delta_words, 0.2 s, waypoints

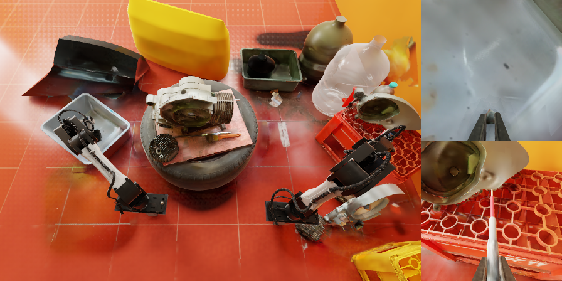R 688 854 422, 68 45 58, 64 3 -77, 13. L -652 1134 602, -3 91 42, 98 -5 18, 9. Camera 1176, 0 89 46, 100 0 0

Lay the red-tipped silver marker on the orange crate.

R right 55 down 7 near 11 tipnear 2 cw 19 tipleft 1 close 13 L left 9 down 3 away 1 ccw 1 tipleft 2 close 9
